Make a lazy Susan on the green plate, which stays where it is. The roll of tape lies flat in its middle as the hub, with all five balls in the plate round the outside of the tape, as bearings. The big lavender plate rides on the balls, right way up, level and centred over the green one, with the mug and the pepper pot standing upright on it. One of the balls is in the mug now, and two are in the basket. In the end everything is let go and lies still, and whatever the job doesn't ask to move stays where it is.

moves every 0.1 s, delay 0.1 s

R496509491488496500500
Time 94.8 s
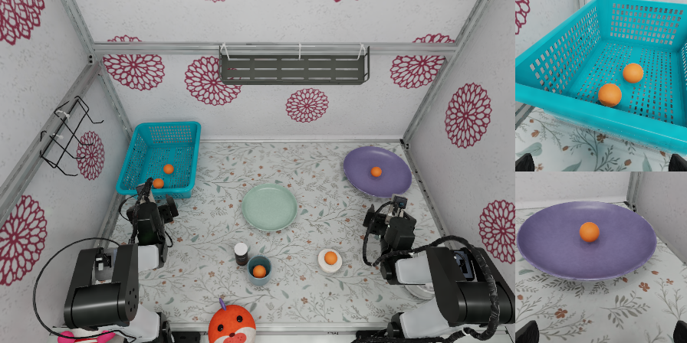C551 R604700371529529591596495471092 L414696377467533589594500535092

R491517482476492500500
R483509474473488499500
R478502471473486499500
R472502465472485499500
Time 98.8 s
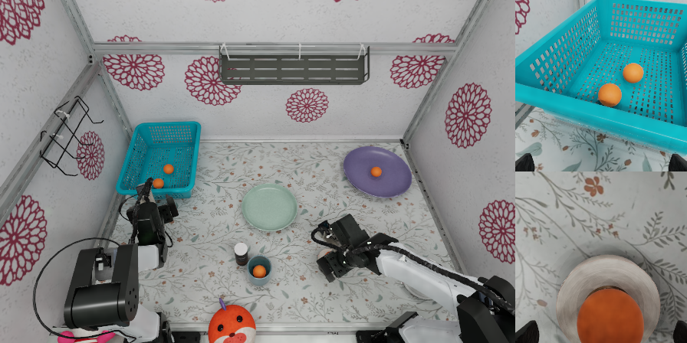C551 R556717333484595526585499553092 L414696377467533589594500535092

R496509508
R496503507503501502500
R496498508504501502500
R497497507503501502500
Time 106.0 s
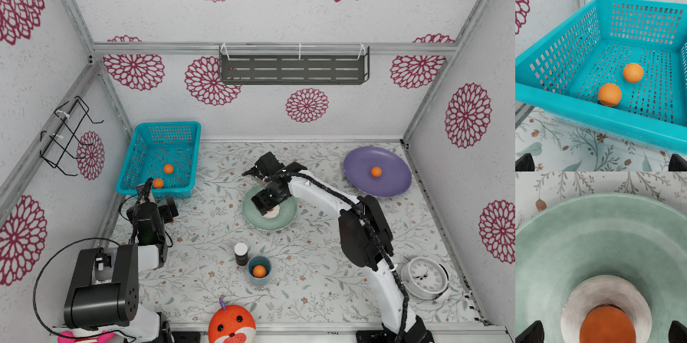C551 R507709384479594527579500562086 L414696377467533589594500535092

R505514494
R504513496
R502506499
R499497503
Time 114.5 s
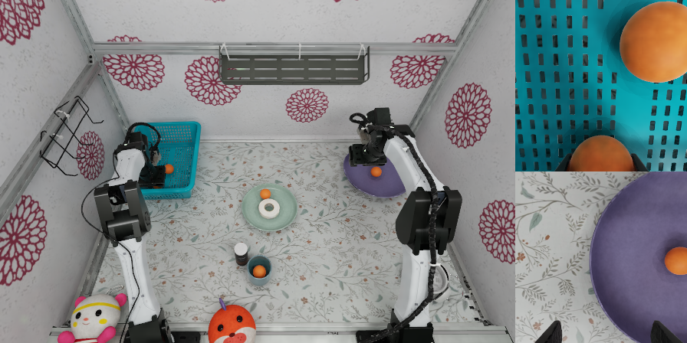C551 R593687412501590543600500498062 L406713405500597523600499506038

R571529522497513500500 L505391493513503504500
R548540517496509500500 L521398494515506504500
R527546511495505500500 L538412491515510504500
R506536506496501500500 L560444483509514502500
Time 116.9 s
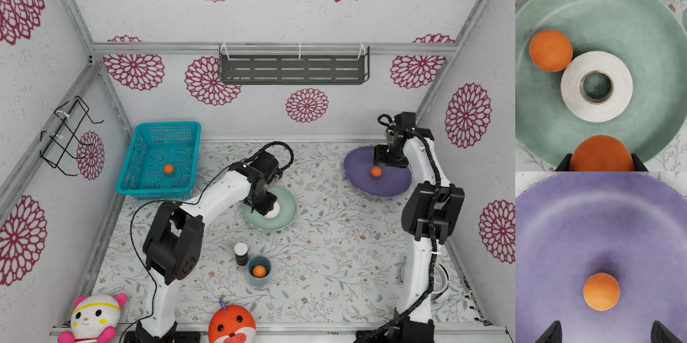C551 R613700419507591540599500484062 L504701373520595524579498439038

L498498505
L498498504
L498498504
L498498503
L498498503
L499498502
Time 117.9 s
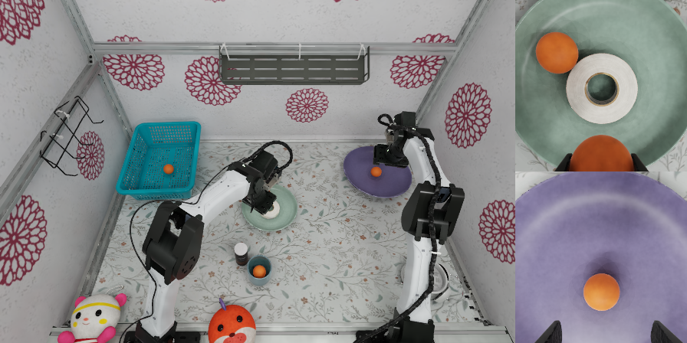C551 R613700419507591540599500484062 L503701374520595525580499440038

L501498501
L501498501
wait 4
R499512503499500500500 L507501504499500500500
R499524506 L515502509498499501500
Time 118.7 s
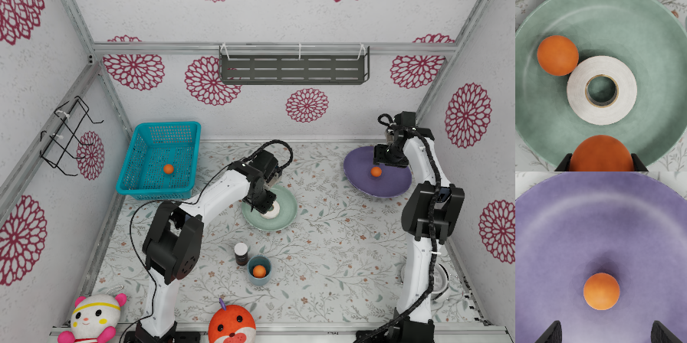C551 R613700419507591540599500484062 L504700375520595525580499439038

R499537508497500501500 L526503516497499501500
R499547509496500501500 L533505517497499502500
R498546506496500501500 L537504519498499501500
R498537505497500500500 L539503519499499500500
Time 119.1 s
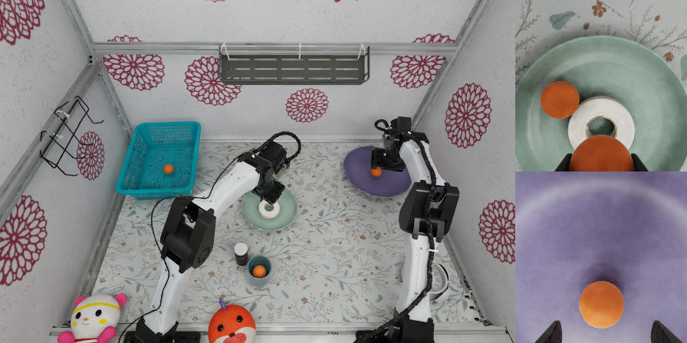C551 R614712420506594535599500484062 L514700386521594527579500439038

R498519505 L532512516501499498500
R497512504 L524523513502499498500
R497509503 L512532502
R498509502 L508533501
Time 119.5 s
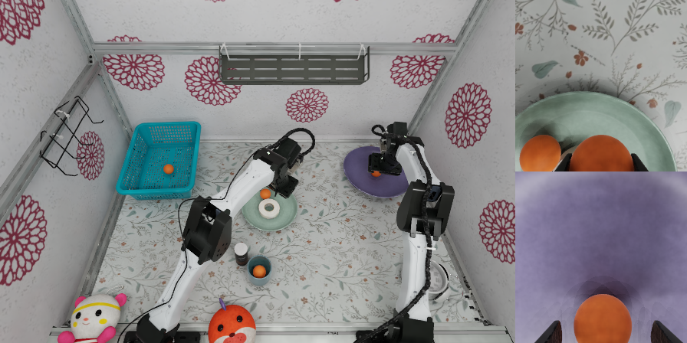C551 R614714421506594535599500484062 L523704391524593530579500438038

R498509501 L503532495498499501500
R498509501 L501529492497499501500
R498509500500500500471 L503518494
R499509499499500500471 L503512495
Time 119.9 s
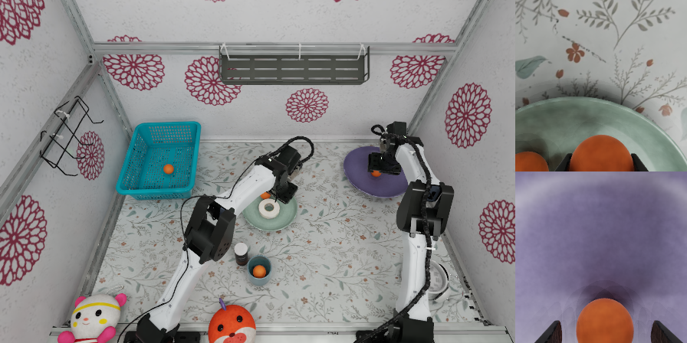C551 R613715422506593536599500485049 L522712390522594528579500438038

R500507497499500500483 L504507495
R500506497498500501495 L504507495
R500506497498500501495 L503507494
R500505497498500501495 L502505495
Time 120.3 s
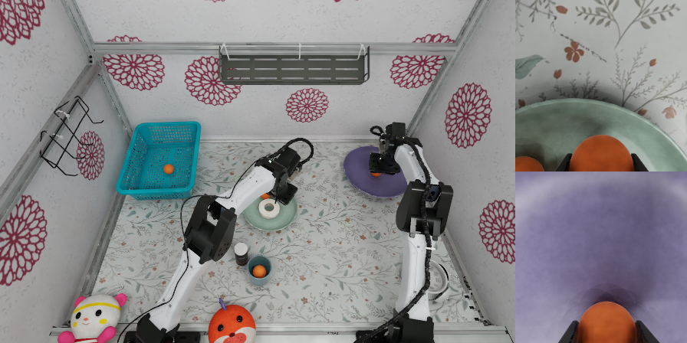C551 R613715422506593537599500485038 L522713391522593528579500439038

R500505497498500501505 L502503496
R500505497 L502501497
R499493492
R498480488498499500500
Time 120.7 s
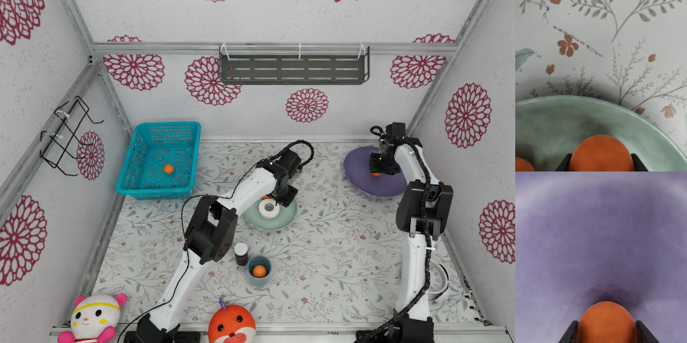C551 R613715422506593537599500485038 L523714389522594527579499439038

R492456485501497500500 L500498501500500500514
R485432481504495500500 L499498501500500500514
R465421479507491499500 L500498501500500500510
R446413484512486499500 L500498500
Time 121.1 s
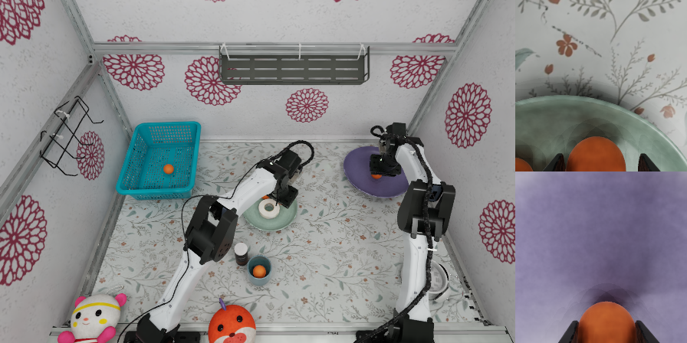C551 R611711417505594533599500486038 L523714389522594527579499439051

R428425485513483499500 L496490495498500501500
R419443485511481500500 L492481491497499503500
R419461483509482501500 L492461490498498502500
R423469482508483501500 L493443492501498500500
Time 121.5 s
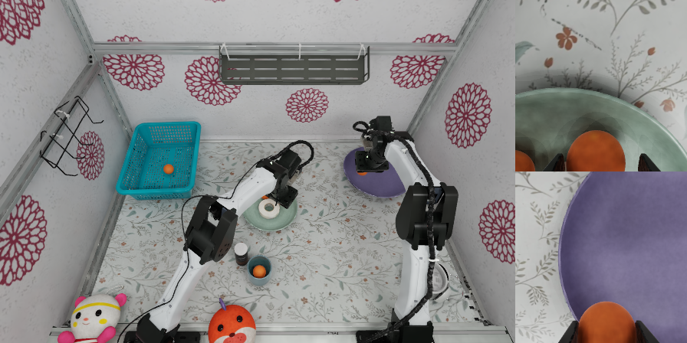C551 R586700409499593536600499504038 L522712388520595525580499440051

R425468482508484501500 L478430501506494497500
R425462484510484502500 L462422507509491496500
R424459485511484503500 L440431516510487496500
R425460483510485503500 L421447525510483496500
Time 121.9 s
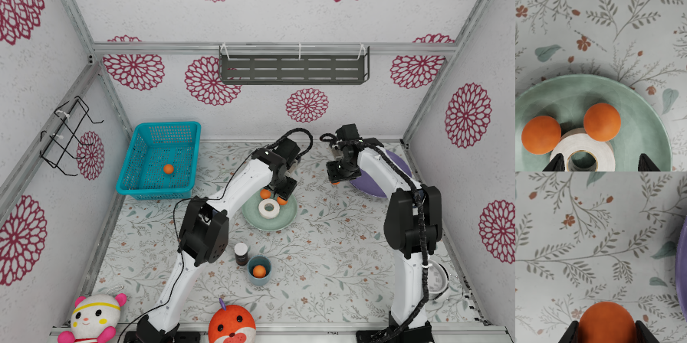C551 R561701401493594533597499524038 L516693389523592532583499444051

R425462482509485503500 L411470526507482498500
R425464481508486504500 L411482526506482500500
R426464480507486504500 L417483525506483500511
R426463481507486504500 L420479524507485499511
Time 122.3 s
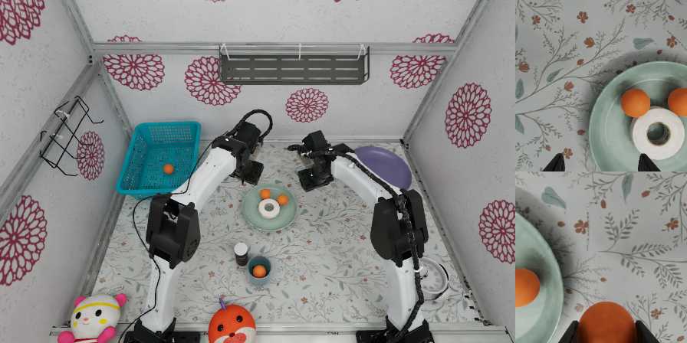C551 R536700392487594531591499541038 L487689397515592537593500463056

R425465483506485504500 L419476523508485499506
R425473482504485503500 L418475522508485499500
R428485482502485502500 L419476521508486500500
R430490482502486502500 L420477520507486500500
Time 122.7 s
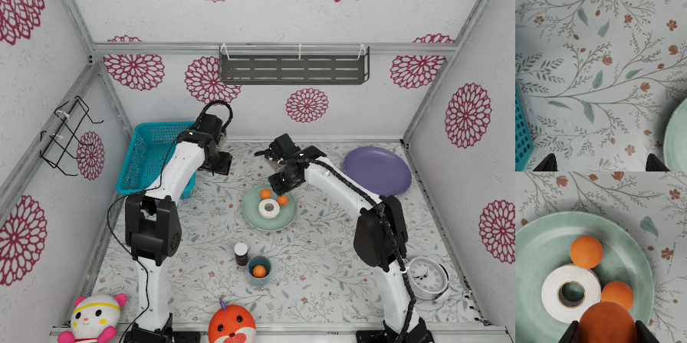C551 R510696386479593531582500557038 L460686404508590543599500483061

R445501490502489502500 L420477520507486500500
R458510498502491502500 L421475522507486500500
R476519504501495501500 L420484524505486500500
R488522511501497501500 L420498524502485500500
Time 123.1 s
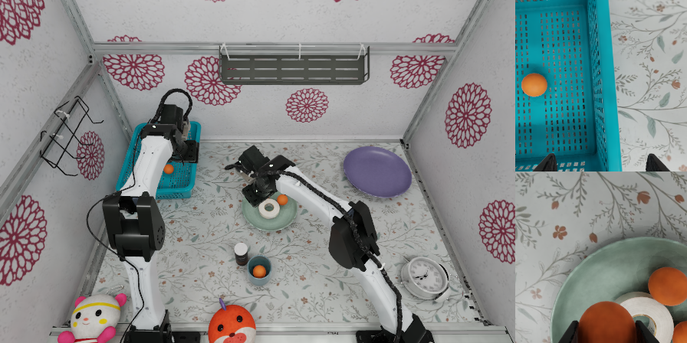C551 R495706382478594526575500566038 L433678412499586552600500502061

R492512512503498502500 L433528522496487499500
R491501513505498504500 L446548521493489498500
R492495510505498504500 L471553515492494498500
R495498508504498503500 L488549510492497498500
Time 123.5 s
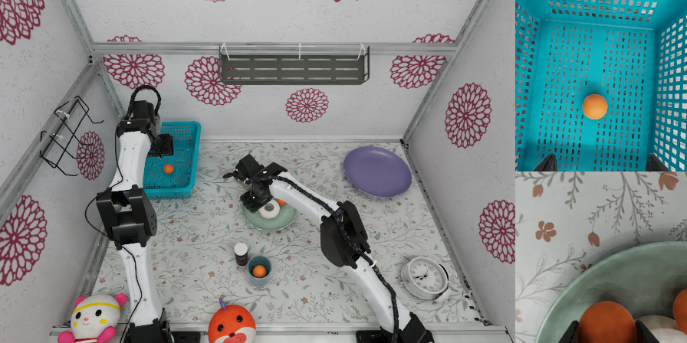C551 R494714383479595525575500566038 L413689420493588547599500516061

R496497506503498503500 L497526505495499499500
R497494505503498503500 L498506504
R497493505503499502500 L499496503
R497492505503499502500 L499496501
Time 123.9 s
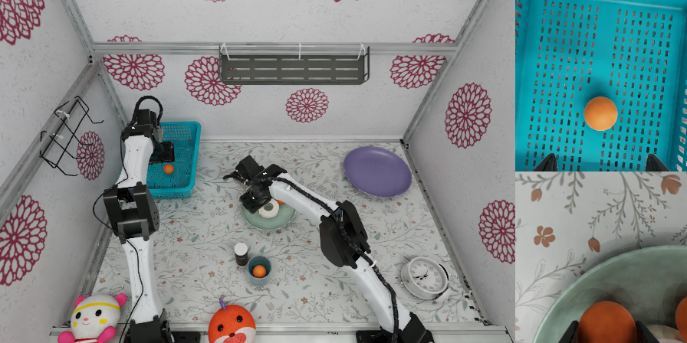C551 R494715383478594525575500566038 L413697421493590543599499516061

R498491505503499502500 L499495501
R498491505503499502500 L499496501
R498492504502499502500 L499497500
R498492504502499502500
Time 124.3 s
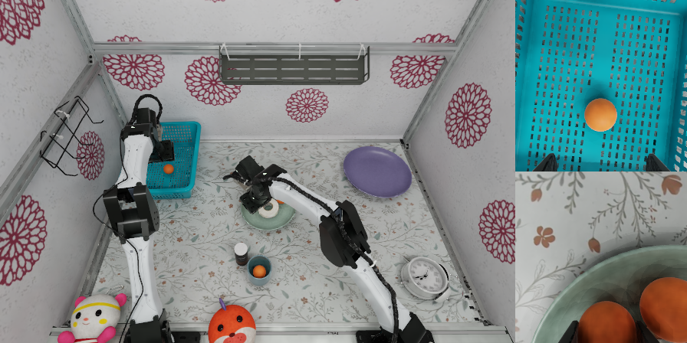C551 R494715383478594525575500566038 L413695421493589544599499516061

R498492504502499502500 L500502499
R498492504502499502500
R498492504502500502500
R498492504
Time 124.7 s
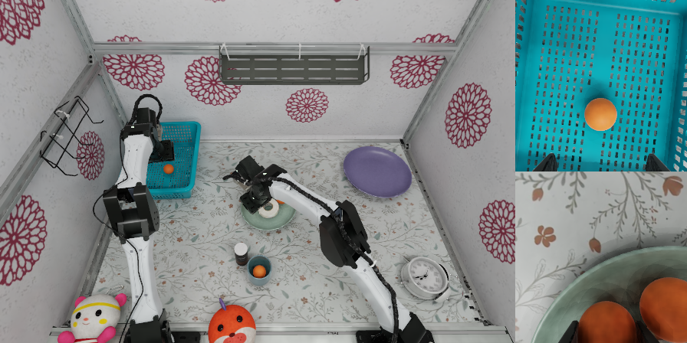C551 R494715384478594525574499567038 L413695421493590544599499516061

R498493504
R498493503
R498495501
R498495500
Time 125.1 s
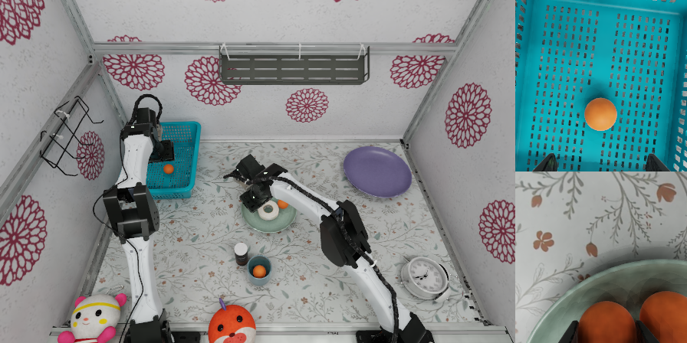C551 R493714384477594526574499567038 L413695421493590544599499516061

R498495500
R498496500
R498496500
R498495500
R498495500
R498496500
R499496500
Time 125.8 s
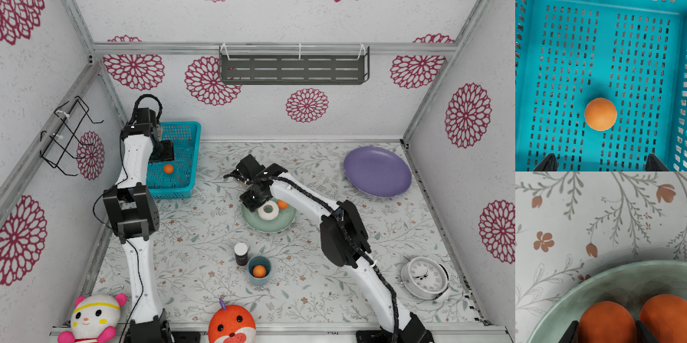C551 R493714385477594527574499567038 L413695421493590544599499516061

R500497499
R501498498
R501498498
R501499498
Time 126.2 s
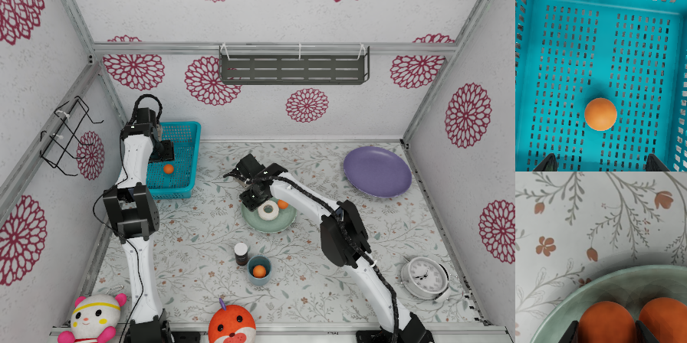C551 R493714385476593527574499567038 L413696421493590544599499516061

R501499498
R501500497
R502500497
R501501497
R501500498
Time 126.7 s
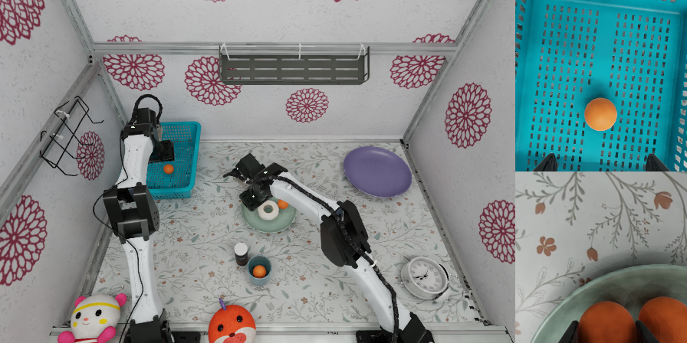C551 R493713385476593527574499567038 L413696421493590544599499516061

hold
hold
hold
hold
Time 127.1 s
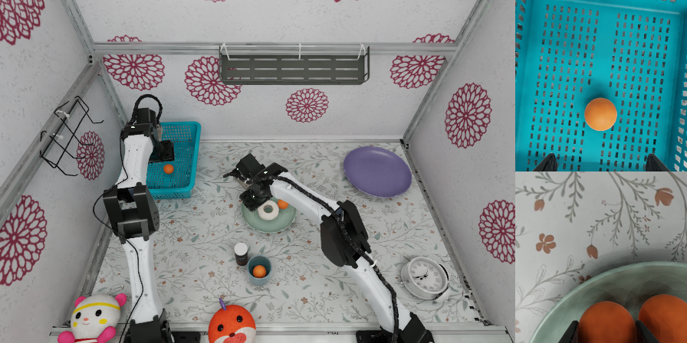C551 R493714385477594526574499567038 L413696421493590544599499516061

R500499500500500500515 L499509507503500500500
R500500500500500500515 L497517514505500501500
R500500500500500500510 L497530516505500501500
L497534517505500501500
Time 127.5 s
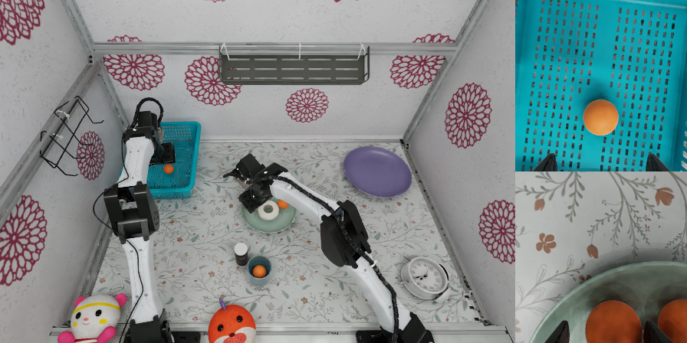C551 R493714385477594526574500567052 L412702422493590544599499516061

R503492496499500499500 L497535515504500501500
R507483493498501498500 L498535513
R505464495500504502500 L498528509502500500500
R501448499503507506500 L498522507501500500500
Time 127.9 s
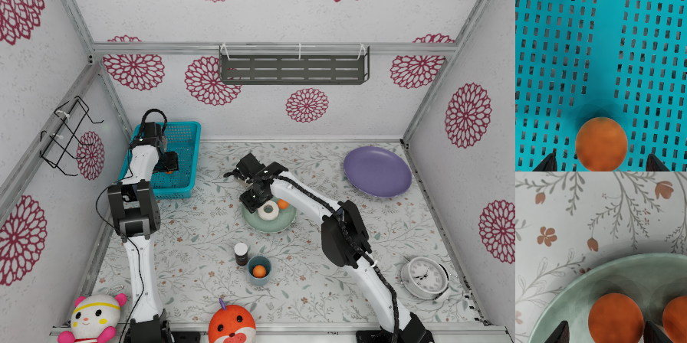C551 R494710383478594525575500567052 L412715424493590543599499516061

R506439503506513512500 L498510507
R514437507507519517500 L499503505
R529455508505524519500 L500496505
R539474514504528520500 L500494505503500501500
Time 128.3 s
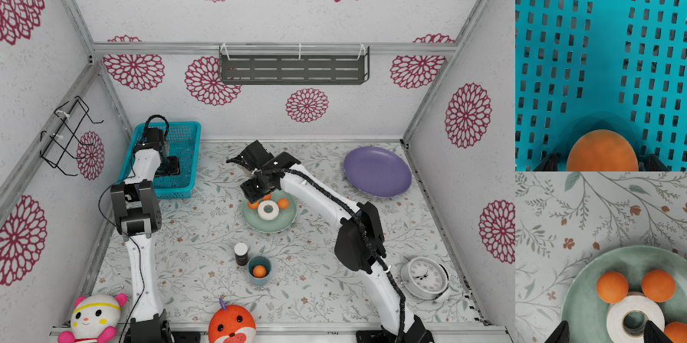C551 R497688381469589535582507556052 L412719424494591542599499516061

R550496517502532520500 L500494505
R554506517501534520500 L499494504
R555508515502534521495 L499495503502500500470
R555503515503534521495 L499495502502500500470
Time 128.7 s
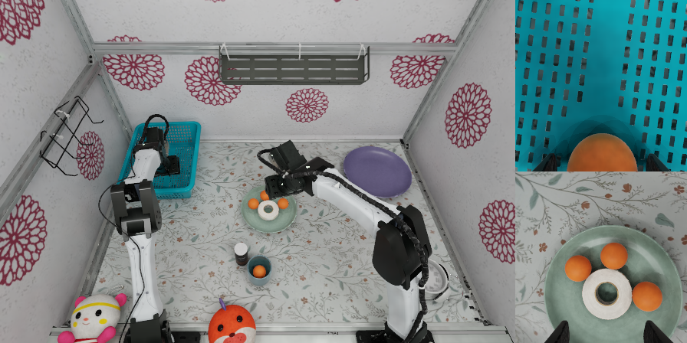C551 R517688381469585543594521527050 L412719425493590543599499516048

R555500516504534522500 L500496502501500500484
R556500516504535521500 L500496501501500500494
R558503514503535521500 L501483499502501500494
R559505512503534520500 L501470496503501501494
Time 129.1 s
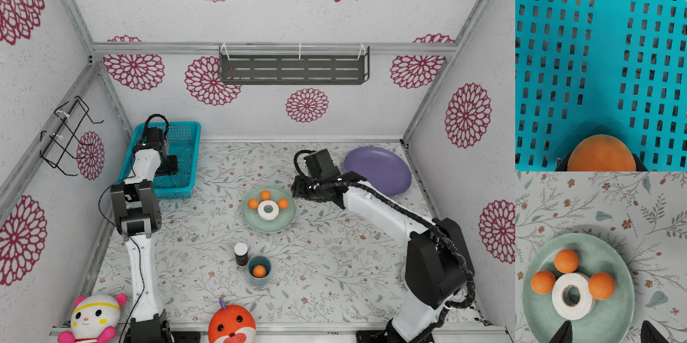C551 R536688381471579554592538494048 L412719425493590543599499516038

R559506511503534520500 L502446493506502501504
R560506510503534520500 L502421491509502502500
R560506510503534520500 L504400492512503503500
R561506509502534520500 L505393492514504503500
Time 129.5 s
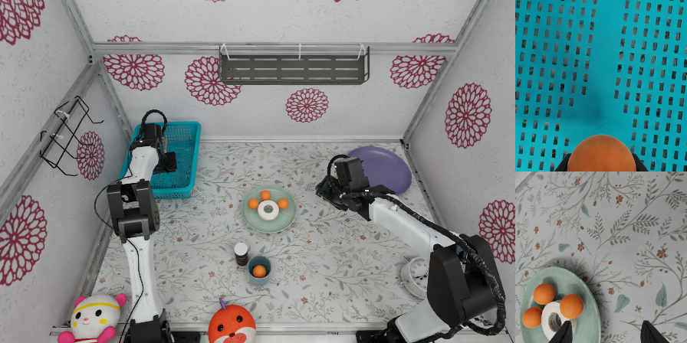C551 R556689381478574564576554464048 L412704424493587548599499516038

R561507508502534519500 L520407484512508504500
R561508507502533519500 L535422476509512504500
R561509506502533519500 L554452465503516503500
R562510505502533519500 L569477459499518503500
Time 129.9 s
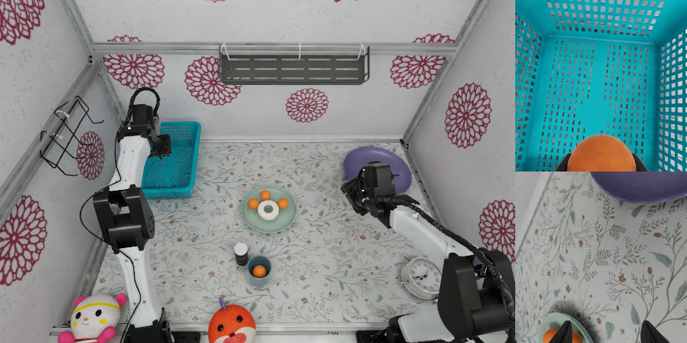C551 R576690381489571570548565441048 L419680418493581558599501510038

R563509506503534519500 L574498455495519502500
R563509506503534519500 L572506456495519502500
R561512510504533517500 L567504459496518501500
R559516512504533516500 L565500460497517501500
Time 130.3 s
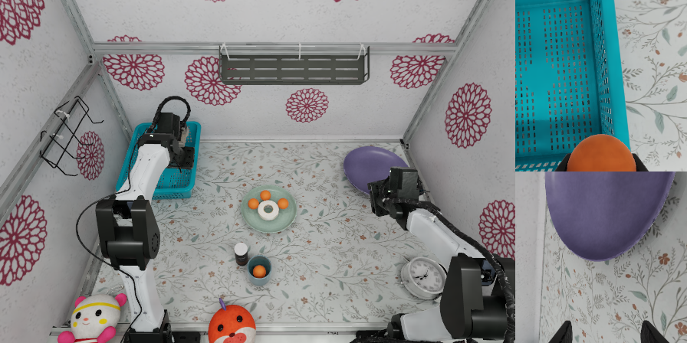C551 R596690382501568573512572432048 L443684402503587549600502491038

R543529514501525512500 L566498460497517501500
R529543515497517508500 L567499458497517501500
R516536512497510503500 L566503456496517501500
R512524509499506500500 L564505455495516501500
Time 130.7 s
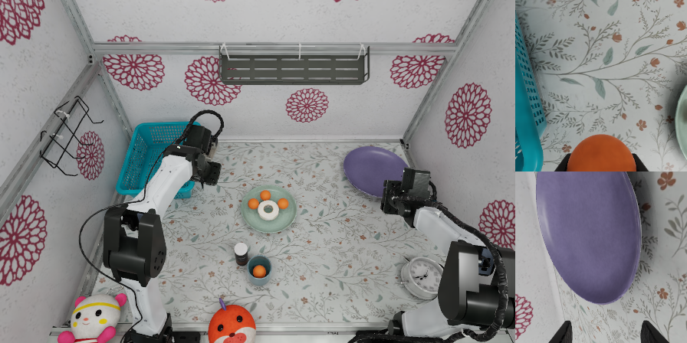C551 R605698385507570571491571430048 L466687389511589543596502471038

R511511506501505499500 L563506456494515501500
R510510505501504498500 L563506455494514501500
R510511504500503498500 L562509458495514500500
R510511504500503497500 L560513461496514500500
